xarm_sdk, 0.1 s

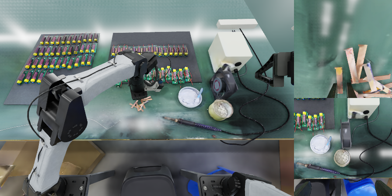R 279 -352 305, 47 0 -89, 0 -100 0, 92. L 370 22 13, -1 1 -100, -98 -22 1, 15. Camera 85 -27 573, 44 2 -90, 0 -100 -2
right.set_servo_cartesian([279.3, -351.6, 304.6, -179.8, -27.7, -0.4])
right.set_gripper_position(850)
left.set_servo_cartesian([370.4, 22.3, 13.3, 179.3, 0.5, -77.5])
left.set_gripper_position(139)

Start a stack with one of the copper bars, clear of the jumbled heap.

right.set_servo_cartesian([279.3, -351.6, 304.7, -179.8, -27.8, -0.4])
left.set_servo_cartesian([374.0, 21.0, 12.3, 180.3, -0.1, -77.3])
